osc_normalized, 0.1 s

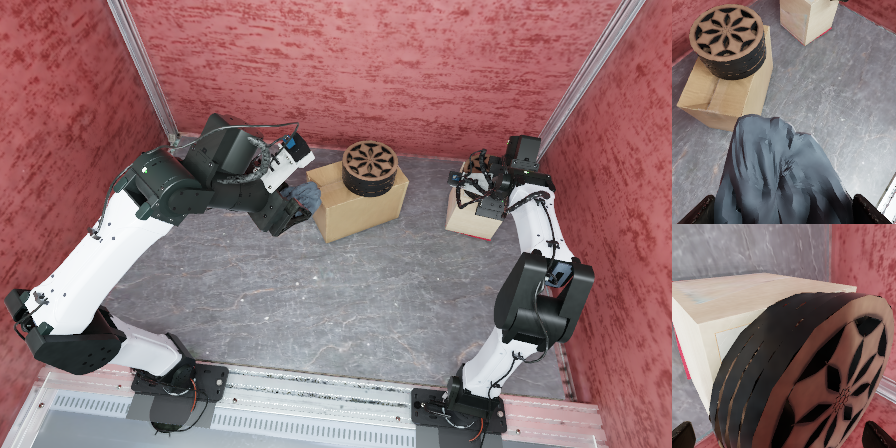R 478 -370 187, 63 -9 -77, 76 -12 63, 95. L 244 70 371, 46 -55 -69, -76 -65 1, 74. Camera -159 -31 904, 56 3 -83, 10 -99 3

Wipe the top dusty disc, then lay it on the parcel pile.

[0.000, 0.000, 0.000, 0.000, 0.000, 0.000, -0.99, 0.000, 0.000, 0.000, 0.000, 0.000, 0.000, 0.33]
